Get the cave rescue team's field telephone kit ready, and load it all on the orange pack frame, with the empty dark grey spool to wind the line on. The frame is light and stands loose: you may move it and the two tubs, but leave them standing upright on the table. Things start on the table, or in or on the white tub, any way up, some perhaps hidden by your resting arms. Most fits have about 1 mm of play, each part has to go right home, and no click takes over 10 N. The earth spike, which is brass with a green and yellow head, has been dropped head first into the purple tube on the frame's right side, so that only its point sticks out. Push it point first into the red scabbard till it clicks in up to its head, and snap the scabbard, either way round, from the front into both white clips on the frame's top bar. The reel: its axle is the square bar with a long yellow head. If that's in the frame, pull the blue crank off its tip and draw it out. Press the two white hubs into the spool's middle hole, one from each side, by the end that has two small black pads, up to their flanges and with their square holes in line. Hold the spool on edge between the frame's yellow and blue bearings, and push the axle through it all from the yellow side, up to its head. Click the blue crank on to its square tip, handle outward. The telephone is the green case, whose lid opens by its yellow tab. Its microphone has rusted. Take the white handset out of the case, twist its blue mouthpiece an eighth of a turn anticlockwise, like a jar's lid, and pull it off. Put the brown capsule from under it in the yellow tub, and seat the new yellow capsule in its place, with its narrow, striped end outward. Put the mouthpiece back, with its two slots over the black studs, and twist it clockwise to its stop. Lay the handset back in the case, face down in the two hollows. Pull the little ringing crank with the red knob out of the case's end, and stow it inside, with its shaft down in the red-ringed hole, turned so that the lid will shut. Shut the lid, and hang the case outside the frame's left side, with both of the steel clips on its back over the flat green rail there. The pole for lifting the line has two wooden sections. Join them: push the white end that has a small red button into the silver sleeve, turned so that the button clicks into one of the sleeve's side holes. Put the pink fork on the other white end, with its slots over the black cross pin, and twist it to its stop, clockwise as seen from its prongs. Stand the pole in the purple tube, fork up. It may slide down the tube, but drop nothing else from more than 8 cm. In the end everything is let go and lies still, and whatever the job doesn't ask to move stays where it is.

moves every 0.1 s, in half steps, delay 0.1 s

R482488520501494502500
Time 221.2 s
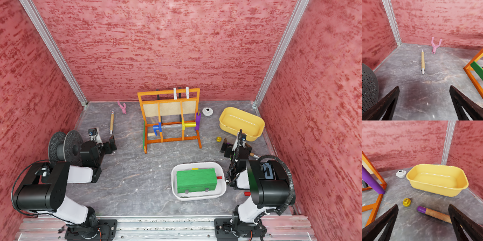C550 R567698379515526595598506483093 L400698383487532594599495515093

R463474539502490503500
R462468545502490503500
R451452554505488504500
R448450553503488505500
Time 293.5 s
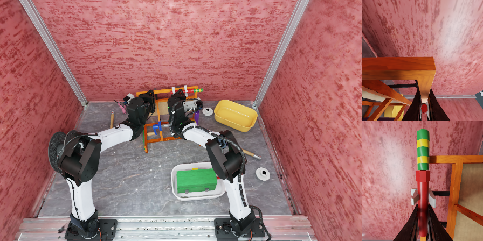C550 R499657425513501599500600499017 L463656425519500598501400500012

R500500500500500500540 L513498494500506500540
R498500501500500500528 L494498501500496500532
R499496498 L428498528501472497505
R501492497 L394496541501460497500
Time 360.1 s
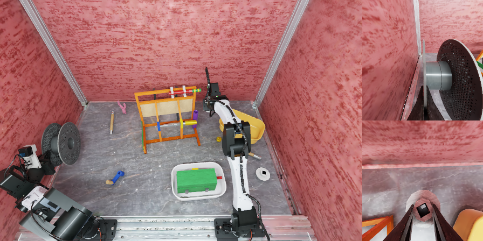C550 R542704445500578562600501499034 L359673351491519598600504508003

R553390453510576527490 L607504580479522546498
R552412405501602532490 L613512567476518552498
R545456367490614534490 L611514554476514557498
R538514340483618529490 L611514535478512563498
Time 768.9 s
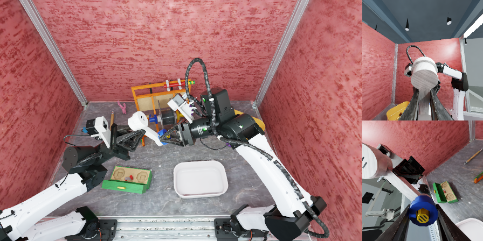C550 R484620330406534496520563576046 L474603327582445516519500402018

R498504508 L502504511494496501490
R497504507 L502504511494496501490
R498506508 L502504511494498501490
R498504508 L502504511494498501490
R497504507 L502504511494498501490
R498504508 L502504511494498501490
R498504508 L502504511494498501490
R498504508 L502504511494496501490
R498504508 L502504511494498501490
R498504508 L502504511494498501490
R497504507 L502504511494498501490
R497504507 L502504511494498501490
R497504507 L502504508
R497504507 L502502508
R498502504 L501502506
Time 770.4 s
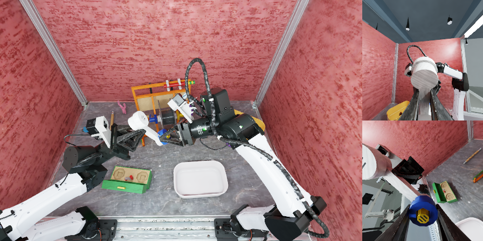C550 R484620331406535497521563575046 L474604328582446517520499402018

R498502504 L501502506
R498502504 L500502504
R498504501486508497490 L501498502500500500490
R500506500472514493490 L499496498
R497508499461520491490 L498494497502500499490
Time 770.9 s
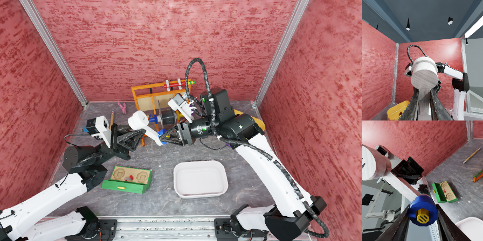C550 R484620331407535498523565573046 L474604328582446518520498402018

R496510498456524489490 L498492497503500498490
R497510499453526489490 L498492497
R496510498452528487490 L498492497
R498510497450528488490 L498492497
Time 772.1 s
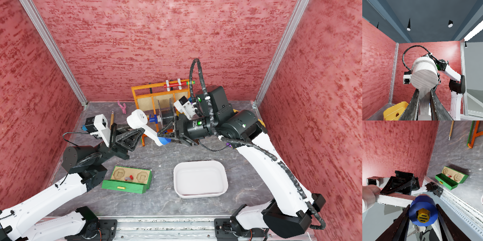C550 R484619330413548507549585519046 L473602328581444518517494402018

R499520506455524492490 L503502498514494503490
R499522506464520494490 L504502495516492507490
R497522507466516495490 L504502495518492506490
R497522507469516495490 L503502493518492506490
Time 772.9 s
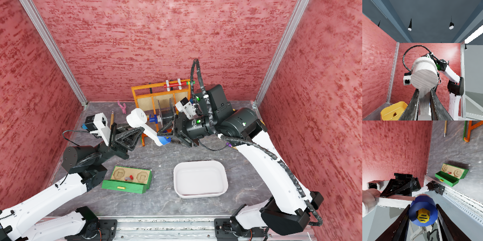C550 R484619330414550508551586509046 L473602328581444519516490402018

R497520507474512495490 L503502493519492505490
R497520507476512496490 L503502493519492505490
R497520507476510496490 L503502493518492506490
R497520507476510496490 L503502493518492506490
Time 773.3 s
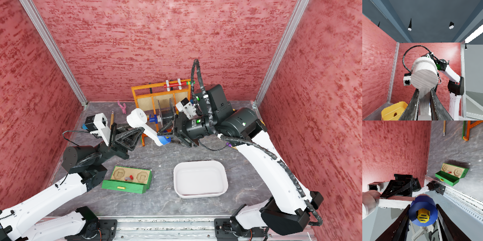C550 R484619330414551508551586507046 L473602328581444519516491402018

R496520505476510496490 L503502493517492504490
R496520505476510496490 L503502493517492504490
R498520504471514494490 L503502493517492504490
R498520504466516495490 L503502493517492504490
R498520504463520492490 L503502493517492504490
R498520504458522493490 L503502493517492504490
R498520504461520494490 L503502493517492504490
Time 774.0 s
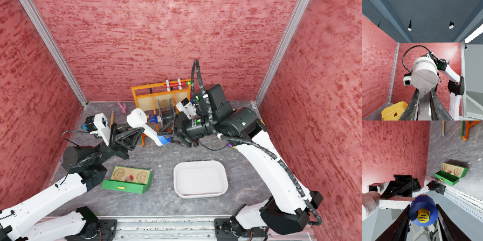C550 R484619330415551508552585505046 L473602328581444519517491402018

R498522504464518494490 L504502495518492506490
R498522504464518494490 L503502493518492506490
R498522504466516495490 L503502493518492506490
R498520504469516495490 L503502493518492506490
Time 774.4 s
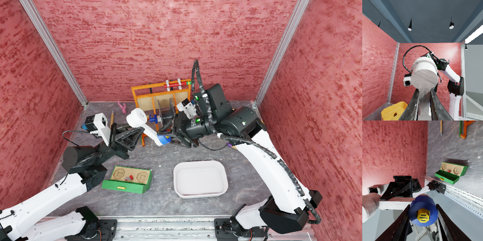C550 R484619330415552508552585501046 L473602329581444519517491402018

R498520504469514495490 L503502493518492506490
R498520504471514494490 L503502493518492506490
R498520504472512496490 L503502493518492506490
R498520504472512496490 L503500493518492506490
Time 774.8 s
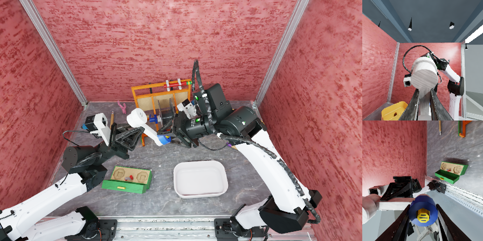C550 R484619330415553508553585498046 L473602329581444519517491402018

R498520504474512495490 L503500493517492504490
R497520502474512495490 L501500494517492504490
R497520502474512495490 L501500494517492504490
R497520502474512495490 L501500494515494505490
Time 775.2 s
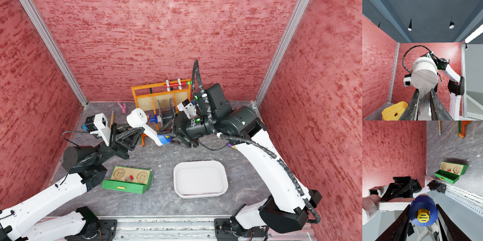C550 R484619330415553509553585498046 L473602329581444519517491402018

R497520502474512495490 L502500496515494505490
R497520502474510495490 L501500494515494505490
R498510501487506498540 L501500497508496502490
R500500500500500500540 L500500500500500500490
R502498499504498500528
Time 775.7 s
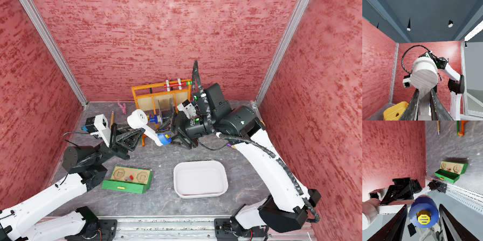C550 R484620331416553509553585494071 L473603328581444517518495402018

R503496498507496500500 L499500506492502498490
R503496498506496501500 L499500506492502498490
R503496498506496501500 L499500506492502498490
R514484496506496501500 L499502506492502498490
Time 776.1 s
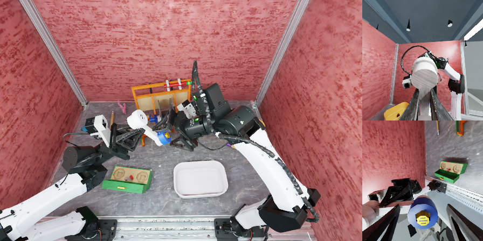C550 R484620331416554509553584494086 L473602328581444517518496402018

R523474495506496501500 L499500506492502498490
R535462492 L499500506492502498490
R546458491 L497500507492502498490
R551462488 L495500508492502498490
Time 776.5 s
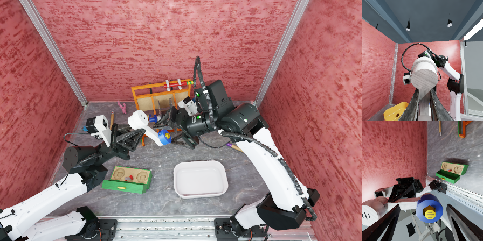C550 R486615331415552510552585497086 L474603328581444517518496402018

R549468484 L494498506492502498490
R536486483495496496500 L494498506492502498490
R525500483494496494500 L494498506492500498490
R517510482492496495500 L494498506493500497490
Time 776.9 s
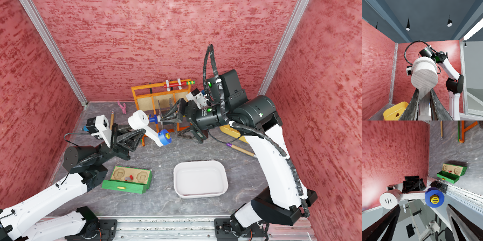C550 R491609331415551511551586498086 L474603327582445517517496402018

R513508487496496498500 L494498506492500498490
R511504491 L501514532472500503490
R512502493 L507532557452500510490
R512502493 L510560585424496518490
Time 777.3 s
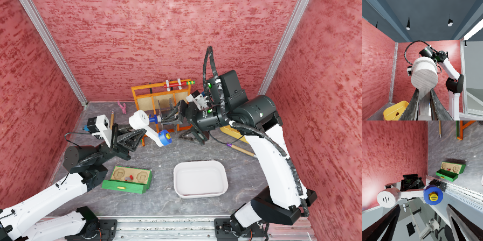C550 R491610330415552509552585498086 L474604328582446518517493402018

R512502493 L508584605404492524490
R512502493 L500610615389486526490
R512502493 L490626614382480525490
R512502493 L480640601377476521490
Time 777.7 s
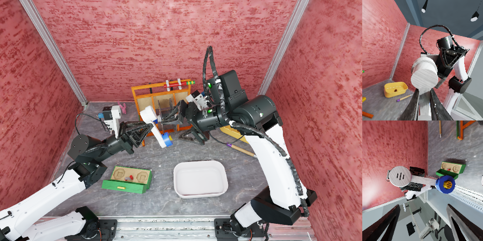C550 R491610330415552509552585498086 L477614340588468536521460411018

R510502494 L472650592376470520490
R507500493 L462658580375464518490
R506500494 L455664568376460515490
R506500494 L444664551377452514490
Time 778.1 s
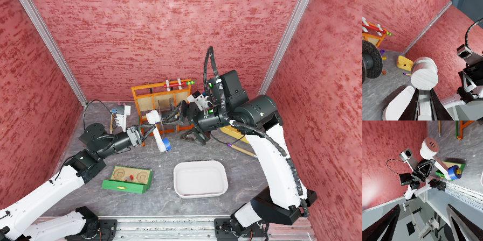C550 R492610330415553509553585497086 L475634352584505553538423448018

R506500494 L439662538380448515490
R506500494 L431656521385442514490
R506500494 L424652509388436517490
R506500494 L414646489393430521490
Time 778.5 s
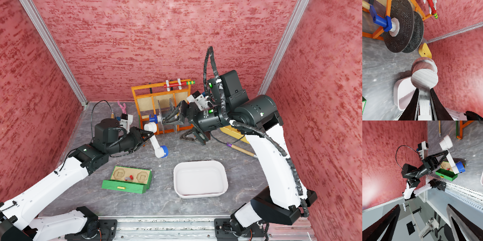C550 R492610330415553508553585498086 L469658358569545556552415504018

R506500494 L405638476397426523490
R504500495 L394626457400422528490
R504500495 L387616445403420533490
R502500496 L379602429407416540490
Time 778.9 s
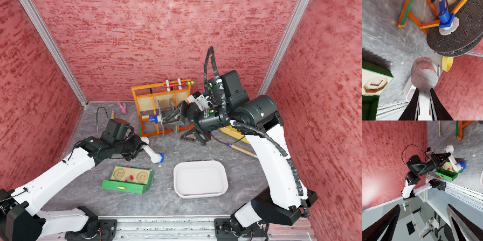C550 R492610330415553508553585498086 L459676355546577544553436556018

L374590413411416545490
L374570406420420549490
L377554402427424549490
L395544412441438545490
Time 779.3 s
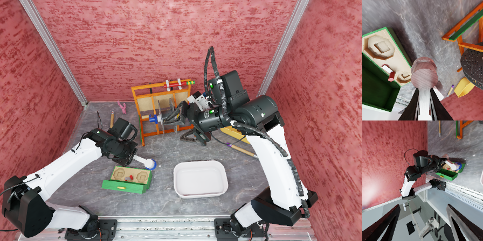C550 R492610330415553508553585498086 L446687347519596522538472588018

L410542422451448539490
L430546440465462531490
L445550452474472523490
L452544457478478518490
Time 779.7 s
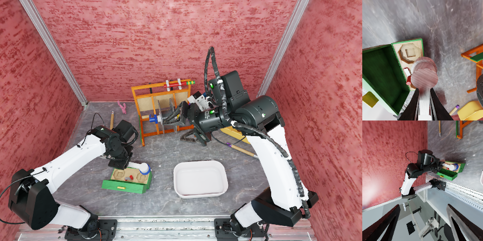C550 R493610329415553508553585498086 L439692342504600509524490597018

L456536459482482516490
L460524466483482515490
L463520466485484514490
L462520465482484513490
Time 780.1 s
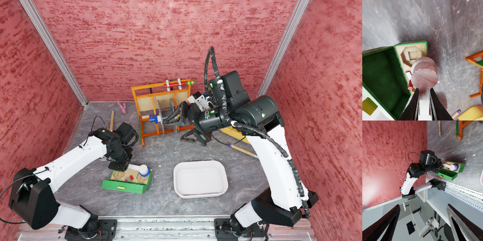C550 R493610329415553508553585498086 L438694341502600508522492597018

L462520465482484513490
L461520463482484513490
L461520463482486513490
L463520462482486513490
L463520462482486513490
L463520462482486513490
L463520462481486514490
L462520460481486514490
L465516465482486513490
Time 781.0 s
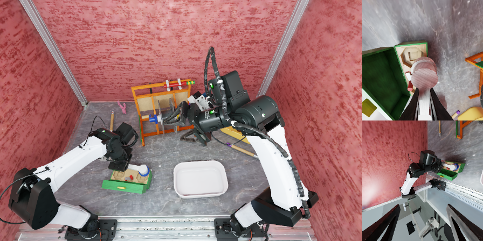C550 R493610329415553508553585498086 L438695341502600507521492597018

L467514466484488512490
L468514468484490512490
L470514467484490512490
L470514467484490512490
L470514467484490512490
L470514467484490512490
L470514467484490512490
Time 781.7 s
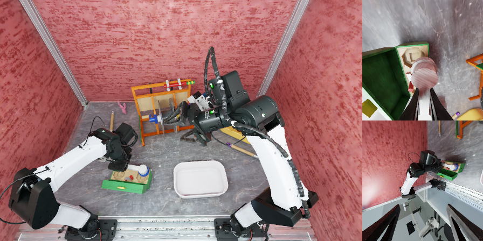C550 R493610329415553508553585498086 L437695341501600507520493598018

L472512470486492511490
L482506478491494508490
L490502487493498504490
L495500491
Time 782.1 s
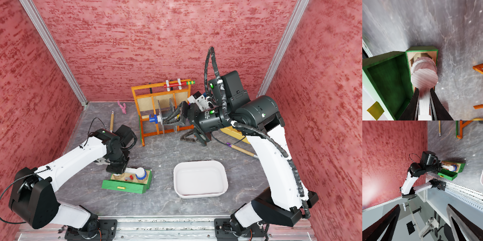C550 R493610329415553508553585498086 L434697338497600502516499599018

L496500493
L496500493
L497500495
L497500495
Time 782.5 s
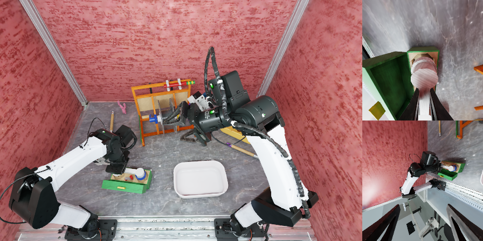C550 R493610329415553508553585498086 L434697337497600501516500599018

L498500497
hold
hold
hold
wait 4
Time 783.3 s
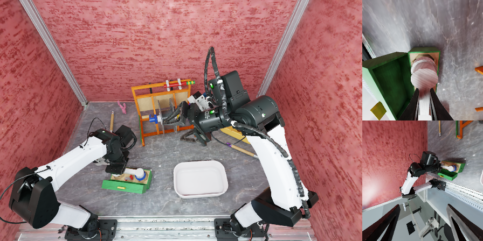C550 R493610329415553508553585498086 L433697337496600500516500599018

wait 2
L504504502503500501490
L507510503504498502490
L509514504
L508514505
L508510505
L508506505
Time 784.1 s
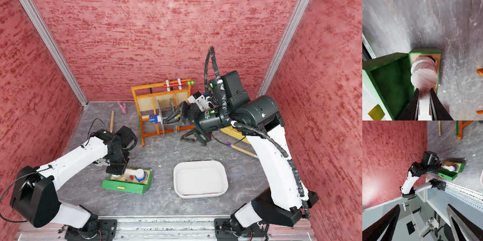C550 R493610329415553508553585498086 L433698337495600499515501599018

L508504505
L507504503
L507504503
L507504503
L507504503
L507502503
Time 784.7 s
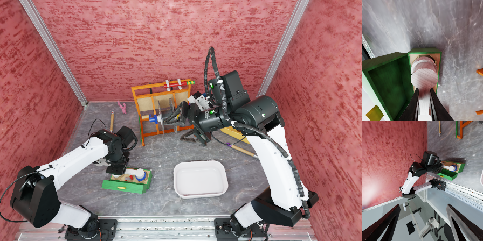C550 R493610329415553508553585498086 L433698337495600500514501599018

L505502504
L502500503
hold
hold
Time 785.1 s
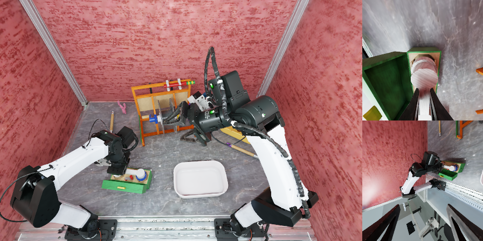C550 R493610329415553508553585498086 L434698337495600501515500599018

hold
L503506501
L503514501
L503518501
L504518502
L505514504
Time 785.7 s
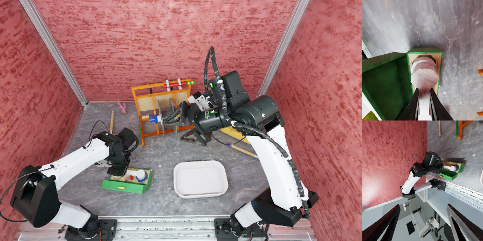C550 R493610329415553508553585498086 L434700337495600501514500599018

L505514504
L503518505
L504524502
L504526502
L503526501
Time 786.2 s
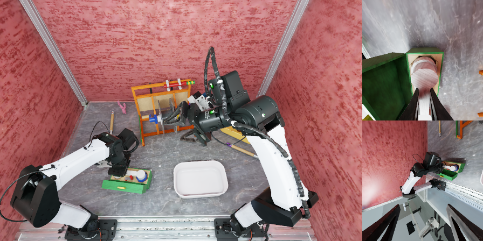C550 R493610329415553508553585498086 L434701337495600501514499599018

L503526501
L501526502
L503526501
L503524501
L503526501
L503526501
L503526501
L503526501
L503526501
L503526501
L503526501
L503526501
L504516502
L505506504500498500490
L505502504
L507496507
L507498507
L508498509
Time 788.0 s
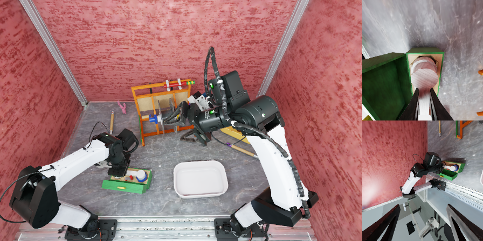C550 R493610329415553508553585498086 L434701336495600502514499599018

L507502507
L507508507
L507514507
L504518507
L504518507
L503524505
L503528505
L503530505
L503530505
L503530505
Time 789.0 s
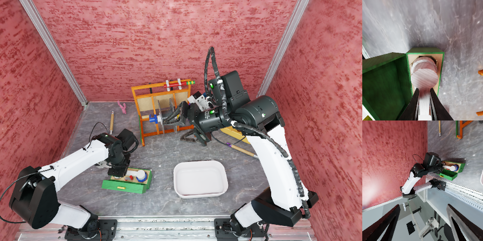C550 R493610329415553508553585498086 L434701336495600502514499599018

L505530504
L503530505
L503530505
L505530504
L503530505
L503530505
L505530504
L505530504
L503530505
L503530505
L503530505
L505530504
L506508506504498495490
L509484506509494492490
L509486506509496492490
L510486508507496493490
L508488505506498494490
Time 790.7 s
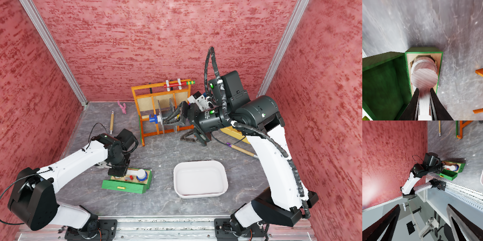C550 R493610329415553508553585498086 L434701337497600504512496599018

L507490503504500495490
L507490503504500495490
L507490503504500495490
L507490503504500495490
L507490503504500495490
L507490503504500495490
L507490503504500495490
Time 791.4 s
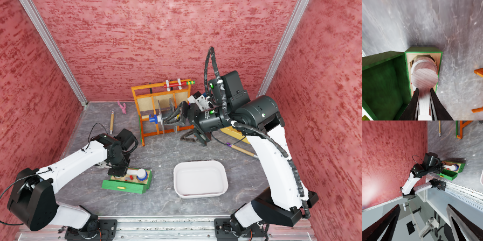C550 R493610329415553508553585498086 L434701337497600505511495599018

L507492503
L506496501
L506498501
L506498501
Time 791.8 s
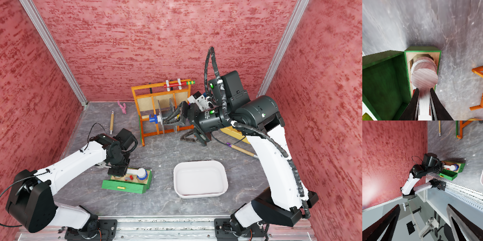C550 R493610329415553508553585498086 L435700337498600506511494599018

L506498501
L504498502
L504498502
L503498501
L503498501
L503498501
hold
L503498501
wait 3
L498504501498500501490
L496512500496500505490
L496518500494500506490
L494522499491500508490
L494526499489500509490
L494526499489500509490
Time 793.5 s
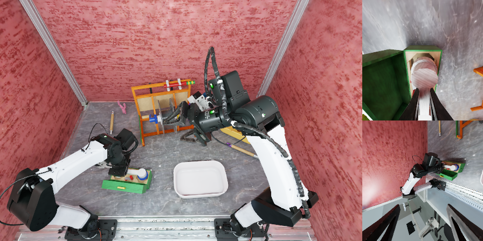C550 R493610329415553508553585498086 L435701337498600504511496599018

L496524500491500508490
L496528500491500508490
L494530499491500508490
L494530499491500508490
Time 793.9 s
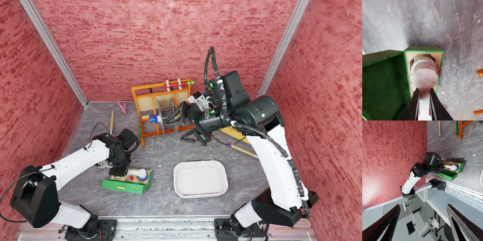C550 R493610329415553508553585498086 L435702337497600503511498599018

L494530499491500508490
L494530499491500508490
L494530499491500508490
L494530499493500507490
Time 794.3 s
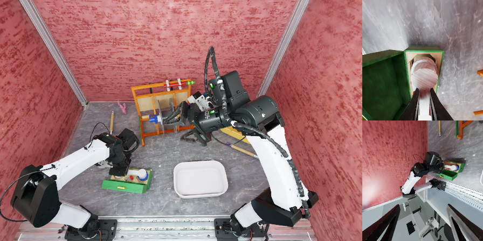C550 R493610329415553508553585498086 L435702337496600502511498599018

L494530499493500507490
L494530499493500507490
L494530499493500507490
L494530499493500507490
L494530499493500507490
L494530499493500507490
L494530499493500507490
L494530499493500507490
L494530499493500507490
L494508499499502503490
L497486499506504499490
L497488499
L496492498503504501490
L495504496
L495510496493504504490
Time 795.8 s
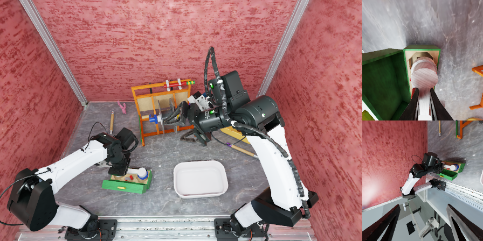C550 R493610329415553508553585498086 L435699338498600505511495599018

L495510496493504504490
L495510496493504504490
L495510496493504504490
L495510496495502503490
